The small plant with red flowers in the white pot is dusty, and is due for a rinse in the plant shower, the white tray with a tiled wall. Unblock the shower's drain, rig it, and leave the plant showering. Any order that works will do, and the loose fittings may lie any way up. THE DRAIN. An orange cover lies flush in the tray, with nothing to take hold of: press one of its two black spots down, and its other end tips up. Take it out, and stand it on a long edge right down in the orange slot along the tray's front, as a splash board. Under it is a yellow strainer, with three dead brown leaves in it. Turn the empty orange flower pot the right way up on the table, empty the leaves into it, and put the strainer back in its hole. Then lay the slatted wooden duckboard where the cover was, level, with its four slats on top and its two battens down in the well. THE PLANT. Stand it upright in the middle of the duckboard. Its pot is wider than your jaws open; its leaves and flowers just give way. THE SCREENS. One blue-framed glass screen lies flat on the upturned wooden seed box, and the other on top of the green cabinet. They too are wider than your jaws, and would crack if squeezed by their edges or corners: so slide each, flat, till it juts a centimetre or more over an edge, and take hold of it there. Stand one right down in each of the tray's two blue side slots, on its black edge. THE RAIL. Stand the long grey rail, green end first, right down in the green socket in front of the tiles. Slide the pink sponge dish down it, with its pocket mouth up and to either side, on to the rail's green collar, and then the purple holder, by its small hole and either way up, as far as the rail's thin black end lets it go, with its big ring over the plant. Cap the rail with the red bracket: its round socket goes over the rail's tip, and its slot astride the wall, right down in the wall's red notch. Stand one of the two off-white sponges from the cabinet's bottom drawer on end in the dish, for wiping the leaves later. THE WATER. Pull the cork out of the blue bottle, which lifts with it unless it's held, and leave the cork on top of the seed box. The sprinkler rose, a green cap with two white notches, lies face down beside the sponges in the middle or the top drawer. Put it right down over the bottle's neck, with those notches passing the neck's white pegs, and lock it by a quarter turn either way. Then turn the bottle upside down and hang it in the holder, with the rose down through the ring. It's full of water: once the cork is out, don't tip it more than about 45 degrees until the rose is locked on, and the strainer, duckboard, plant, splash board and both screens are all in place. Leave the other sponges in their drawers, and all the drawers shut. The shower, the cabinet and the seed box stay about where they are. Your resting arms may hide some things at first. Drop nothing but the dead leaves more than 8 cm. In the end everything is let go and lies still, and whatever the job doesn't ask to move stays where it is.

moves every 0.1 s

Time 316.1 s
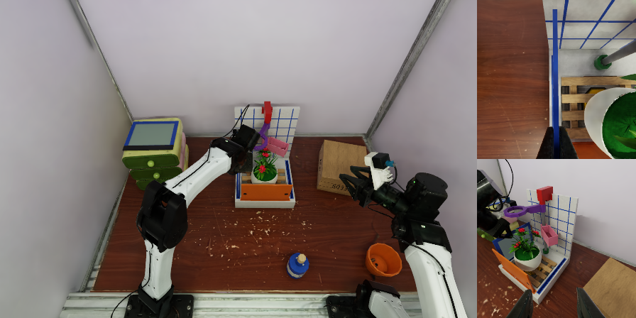C551 R581643360443517581582498558041 L500679393500587550600503495004

L501505499
L500502500
L500502500498500501527
L500502499498500501527
L499501498499500501518
L498495497
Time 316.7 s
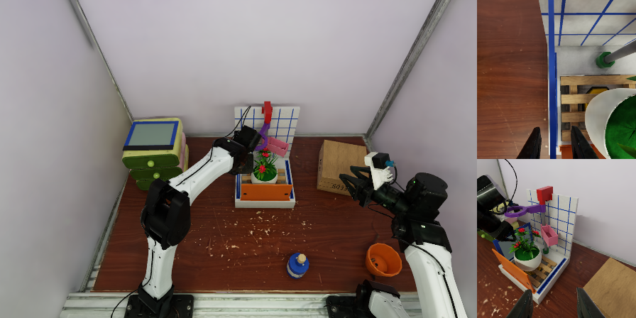C551 R581643360443517581582498558041 L501682393500588547600503495029

L497491497
L497491497
L495484490500500501500
L493476483
L492466480
L492456481
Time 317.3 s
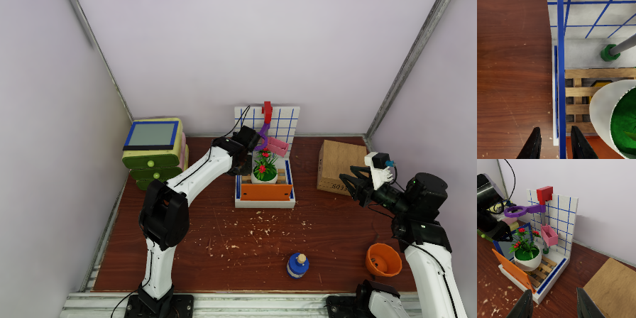C551 R581643360443517581582498558041 L499680390498589545600505495029

L481454488504501500500
L470459494504502502500
L469470496503503503500
L462475500502503504500
L460477501502503505500
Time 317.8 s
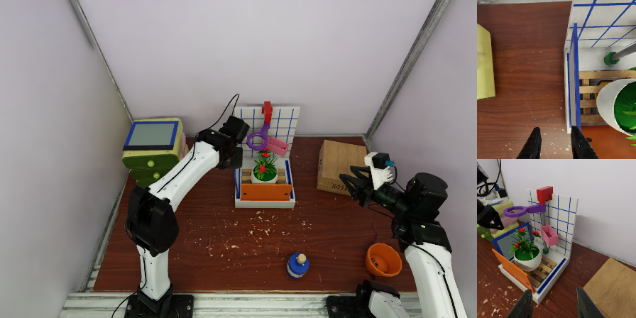C551 R581643360443517581582498558041 L490669390497588548600507494029

L460478500501504505500
L459477501502504505491
L458476501502505504491
L460476502503505504494
L459476503503505504492
